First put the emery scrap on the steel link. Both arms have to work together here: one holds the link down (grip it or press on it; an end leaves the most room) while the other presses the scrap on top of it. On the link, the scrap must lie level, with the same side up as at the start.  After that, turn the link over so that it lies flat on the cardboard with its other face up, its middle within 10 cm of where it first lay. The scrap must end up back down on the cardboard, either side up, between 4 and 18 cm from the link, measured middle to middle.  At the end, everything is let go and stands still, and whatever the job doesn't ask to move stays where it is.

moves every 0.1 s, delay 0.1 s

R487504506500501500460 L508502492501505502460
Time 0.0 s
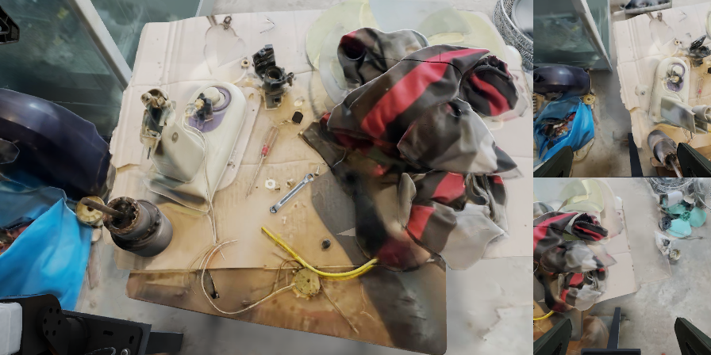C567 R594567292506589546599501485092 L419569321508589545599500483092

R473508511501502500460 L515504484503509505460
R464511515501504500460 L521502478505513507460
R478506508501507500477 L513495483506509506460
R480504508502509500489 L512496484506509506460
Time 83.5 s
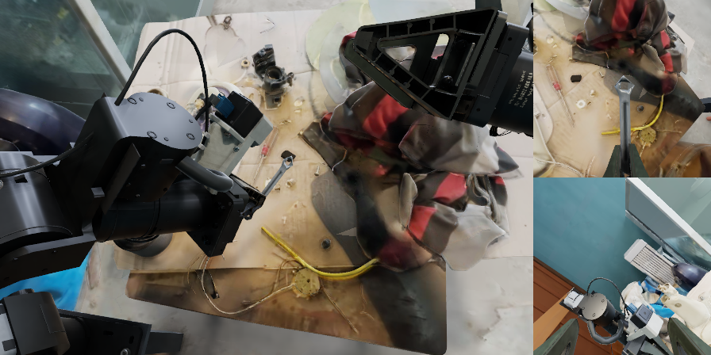C567 R509561303406485529507579561080 L488606288562573529566471431009

L494464480496498481500
L495461482497498478500
L495461483496498477500
L495456484496498474500
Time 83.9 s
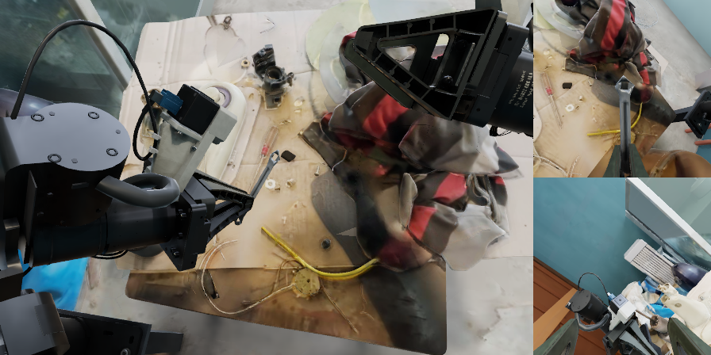C567 R509561303406485529507579561080 L486596284574559531562459433009

L497452487496498472500
L498456491496498473500
L498459493495498474500
R489500491500496500500 L498460497495499474500
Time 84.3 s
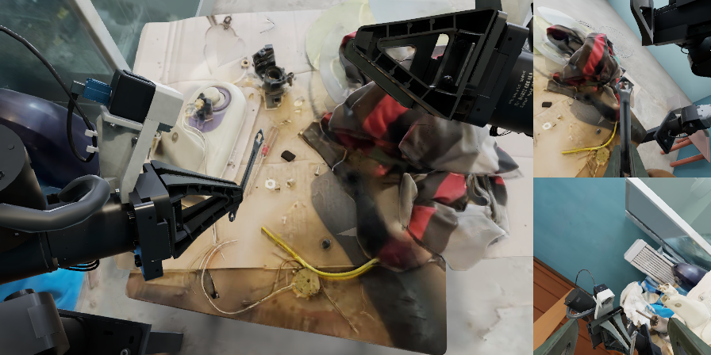C567 R509561303406485529507579561080 L485582282587536534549443434009

R479500482500492500500 L498460500496498474500
R471500474500489500500 L498463503496498474500
R468500470500487500500 L499463504496499475500
R478500479500491500500 L498464505495499475500
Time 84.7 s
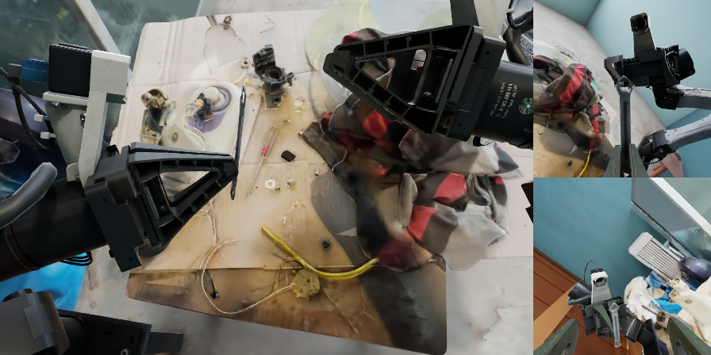C567 R503561298404485522502579561080 L486569283592509537533432435009

R489500489500495500500 L498464505495499475500
R495500495 L504470506495499476500
R496500496 L509475508495498478500
R496500496 L508486507494498486500
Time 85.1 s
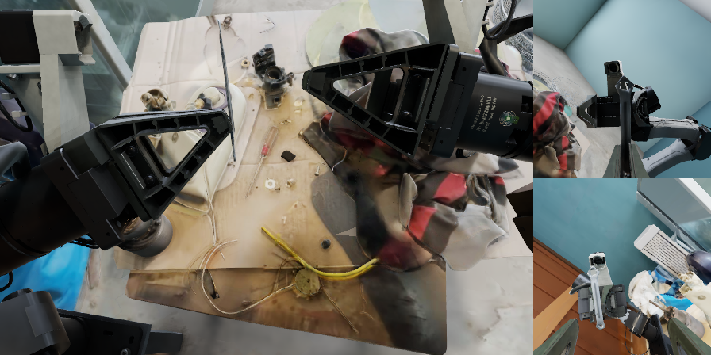C567 R500561295403485518499579561080 L487556286590482538513426434009

R496500496 L508500504494499492500
R496500496 L507502502496499493500
R496500496 L508504500498500494500
R497500497 L508505501498500496500
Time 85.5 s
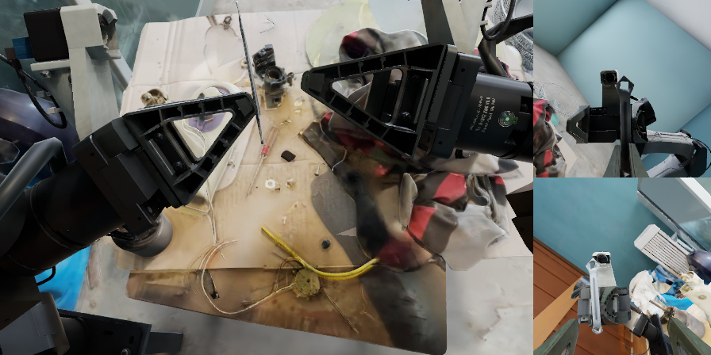C567 R500561295403485517499579561080 L492556288588475540507423437009

R498499498 L505502500499500496500
L504500499499500496500
L502498498499500495500
L503498498499500496500
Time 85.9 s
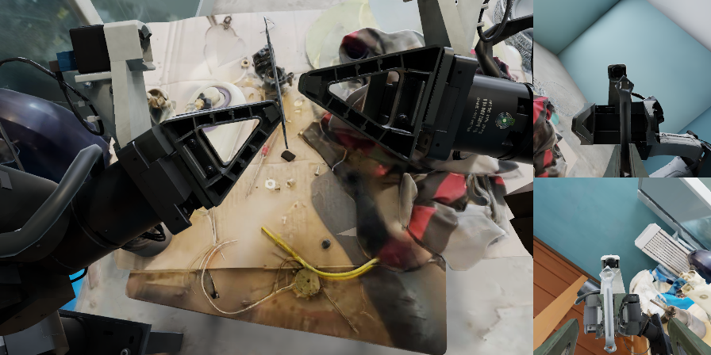C567 R499561295403485517499579561080 L496560289588475541507422438009

L503499499499500496500
L501497498500500496500
L499496498500500497500
L497494497
